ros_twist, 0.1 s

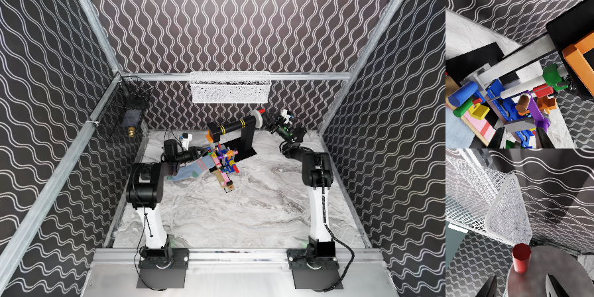R 621 -166 246, 60 72 35, 34 16 -93, 44. L 473 165 138, 52 -82 -23, -35 -45 82, 28. Camera -125 62 900, 63 0 -78, 0 -100 0

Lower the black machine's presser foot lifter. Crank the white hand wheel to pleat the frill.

right_twist: {linear: {x: 0.000, y: 0.000, z: 0.000}, angular: {x: 0.00, y: 0.00, z: 0.00}}
right_gripper: {position: 0.044}
left_twist: {linear: {x: -0.002, y: -0.005, z: 0.049}, angular: {x: -0.50, y: 0.49, z: 0.04}}
left_gripper: {position: 0.028}
